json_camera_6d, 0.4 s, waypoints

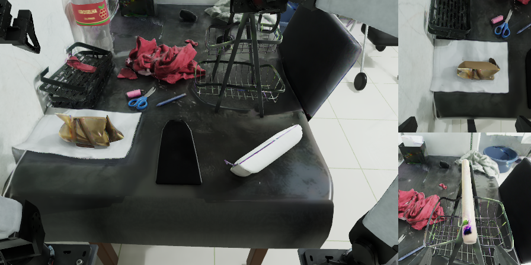R 115 -293 583, -2 -38 93, 100 -1 1, 62. L -354 -159 501, 0 27 96, 100 0 0, 95. Camera 560, 1 -71 -70
{"right": {"position": [0.115, -0.293, 0.583], "rotation": [-0.008, -0.926, -0.377, 1.000, -0.014, 0.013], "gripper": 0.062}, "left": {"position": [-0.354, -0.159, 0.501], "rotation": [0.003, -0.963, 0.268, 1.000, 0.004, 0.001], "gripper": 0.095}}

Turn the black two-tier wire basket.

{"right": {"position": [0.123, -0.316, 0.636], "rotation": [-0.014, -0.928, -0.372, 1.000, -0.017, 0.003], "gripper": 0.056}, "left": {"position": [-0.354, -0.159, 0.501], "rotation": [0.003, -0.963, 0.268, 1.000, 0.003, 0.001], "gripper": 0.095}}
